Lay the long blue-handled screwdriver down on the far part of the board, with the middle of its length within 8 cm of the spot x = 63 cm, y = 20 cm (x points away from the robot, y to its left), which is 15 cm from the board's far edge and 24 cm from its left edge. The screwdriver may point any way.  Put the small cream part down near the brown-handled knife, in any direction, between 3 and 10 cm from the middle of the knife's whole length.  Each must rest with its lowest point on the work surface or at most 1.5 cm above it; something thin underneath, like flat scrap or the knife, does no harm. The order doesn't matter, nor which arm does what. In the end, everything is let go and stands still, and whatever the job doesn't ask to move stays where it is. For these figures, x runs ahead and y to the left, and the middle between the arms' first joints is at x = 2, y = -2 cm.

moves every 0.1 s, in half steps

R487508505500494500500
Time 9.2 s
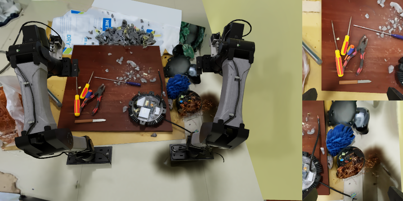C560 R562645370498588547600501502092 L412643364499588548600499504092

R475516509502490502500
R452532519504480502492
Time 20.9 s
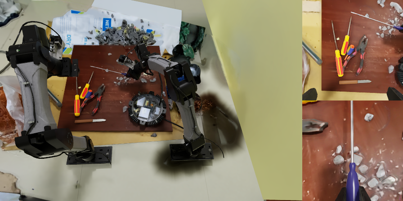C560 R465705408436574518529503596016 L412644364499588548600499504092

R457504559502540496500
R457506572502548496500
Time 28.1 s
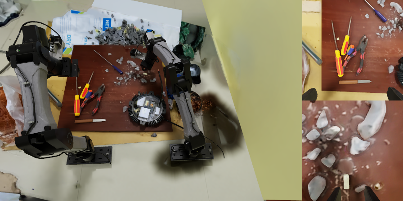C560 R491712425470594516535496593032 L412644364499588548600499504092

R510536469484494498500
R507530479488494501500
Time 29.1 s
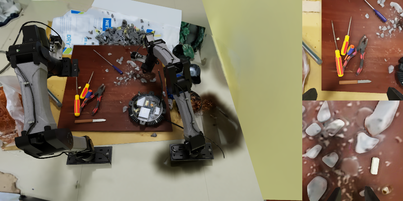C560 R492715423469594513534498594032 L412644364499588548600499504092

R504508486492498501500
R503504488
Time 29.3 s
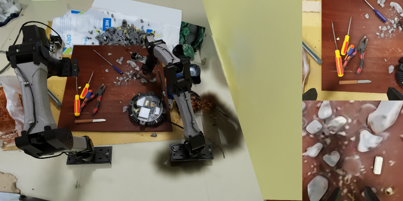C560 R492716423469594511533500594032 L412644364499588548600499504092

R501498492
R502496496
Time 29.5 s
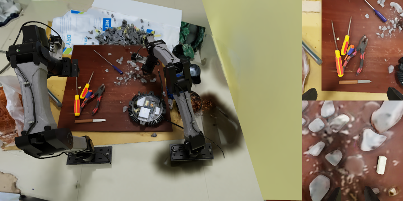C560 R492717422469595509533501594032 L412644364499588548600499504092

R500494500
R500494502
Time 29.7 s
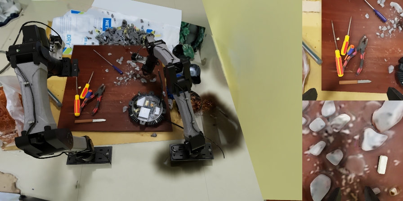C560 R492717421469595509533502594032 L412644364499588548600499504092

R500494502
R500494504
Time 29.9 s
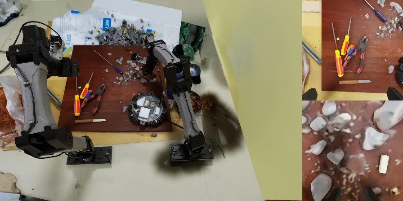C560 R492717421469595508533502594032 L412644364499588548600499504092

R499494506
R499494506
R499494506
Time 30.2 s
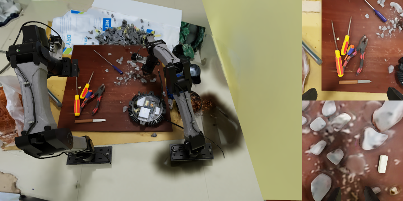C560 R492717421469595509533502594032 L412644364499588548600499504092

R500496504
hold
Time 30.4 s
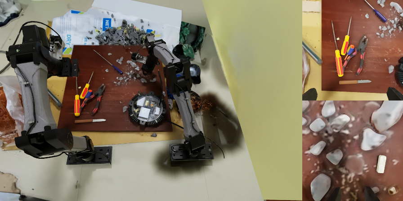C560 R492716422469595509533502594032 L412644364499588548600499504092

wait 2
R499498510502504502500
R498498520504506504500
R496498538507512511500
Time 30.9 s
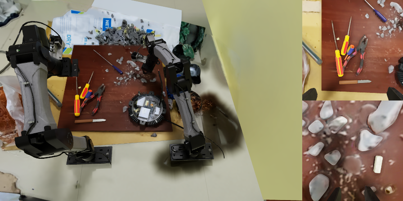C560 R492715423468594511533501594032 L412644364499588548600499504092

R494502552506518515500
R492508553506522517500
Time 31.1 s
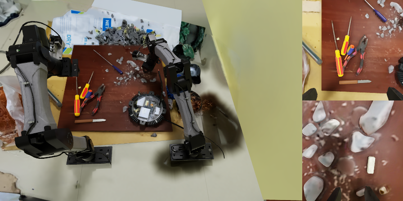C560 R493716426466593512537501593032 L412644364499588548600499504092

R488508555508522519500
R483512542506516515500
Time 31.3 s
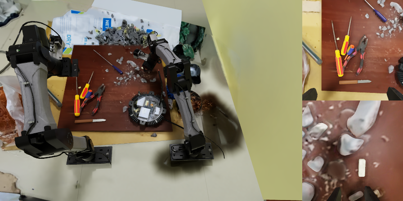C560 R493717429464592514541502591032 L412644364499588548600499504092

R478514538507510513500
R476516531507508509500
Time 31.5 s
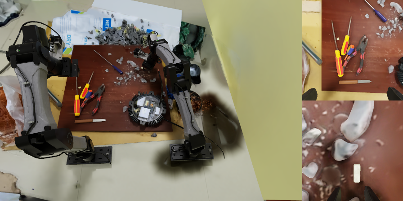C560 R492718431463591515542502591032 L412644364499588548600499504092

R477518524505506507500
R480514518505504505500
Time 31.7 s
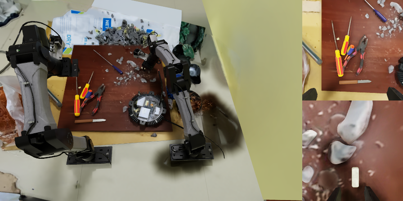C560 R492720431462591515543503590032 L412644364499588548600499504092

R480510518505504505500
R482506516505504505500
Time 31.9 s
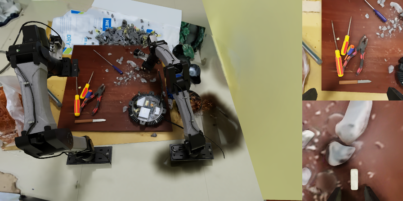C560 R492721432462591515544503590032 L412644364499588548600499504092

R484504516505504505500
R484504514505504505500
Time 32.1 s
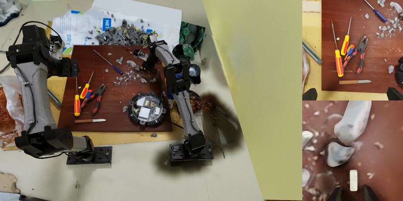C560 R492721432462591516544503590032 L412644364499588548600499504092

R484502514505502505500
R484502514505502505495
R484502514505502505495
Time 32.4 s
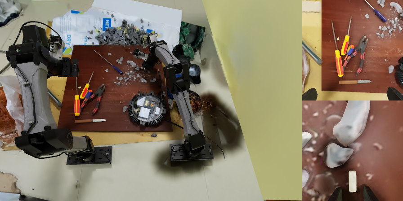C560 R491721432462591516544502590029 L412644364499588548600499504092

R484502512505502505491
R487502511505502505491
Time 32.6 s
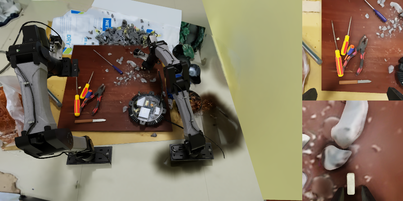C560 R491721433461591517544502590023 L412644364499588548600499504092

R489500507504502502491
R492502501502500502493
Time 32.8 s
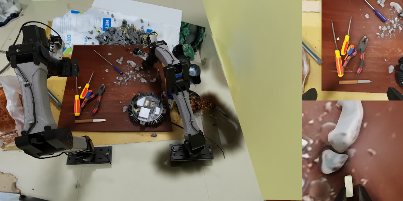C560 R490721435461590519545501589017 L412644364499588548600499504092

R495504495
R497506494
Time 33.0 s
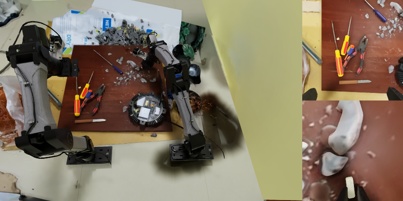C560 R490720435460589520545500589014 L412644364499588548600499504092

R499506492
R501506492
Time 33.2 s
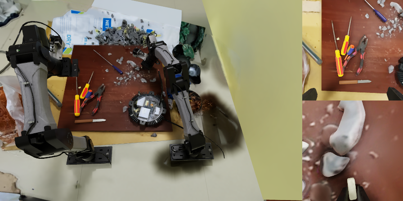C560 R489721434460590519545501589014 L412644364499588548600499504092

R503502494
R502500496498500498495
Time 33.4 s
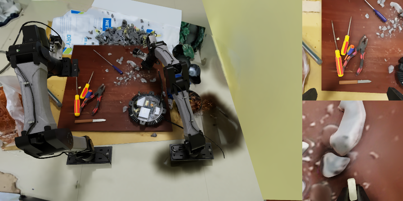C560 R489721434460589519545501589013 L412644364499588548600499504092

R503500494498500498495
R504500496498500498495
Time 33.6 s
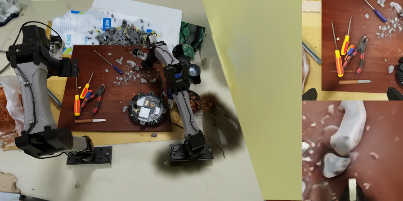C560 R489721434459589519545501590009 L412644364499588548600499504092

R504500496498500498495
R504500496498500498495
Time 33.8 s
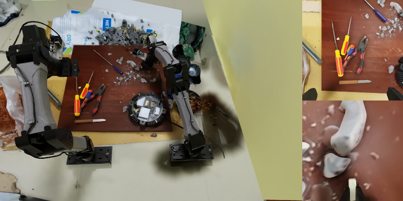C560 R489721434459589519545501590008 L412644364499588548600499504092

R504500496498502498495
R504500496498502498495
R511488493498502498506
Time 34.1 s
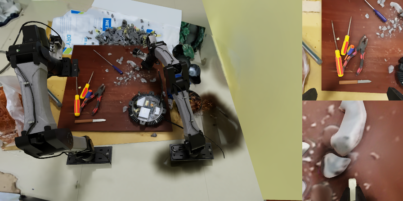C560 R489721434459589519545501589008 L412644364499588548600499504092

R515476492
R526452487
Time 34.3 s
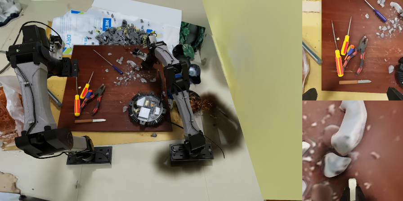C560 R489721434460589519545501589008 L412644364499588548600499504092

R534430484
R536420486
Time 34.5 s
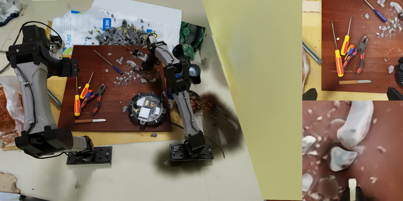C560 R490721431461591515545504589008 L412644364499588548600499504092

R531410496506500501500
R525418507510500501500
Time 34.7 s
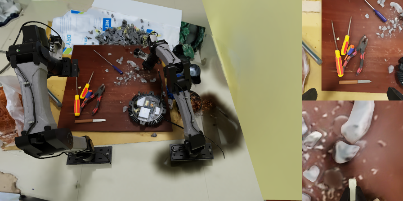C560 R492718430461591515545505589008 L412644364499588548600499504092

R521430510510500501500
R515444510510498501500
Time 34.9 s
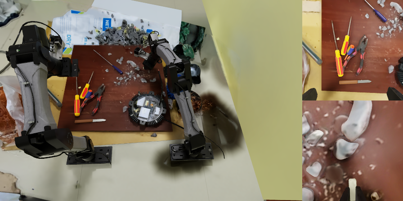C560 R492716429461591514546505589008 L412644364499588548600499504092

R513448512512498501500
R512446516514498502500
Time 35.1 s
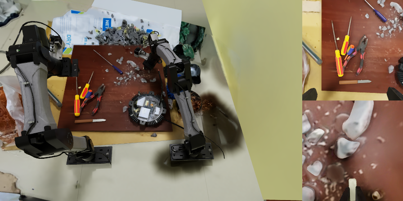C560 R493716429461591514545506589008 L412644364499588548600499504092

R512446518514498502500
R510448517512498501500
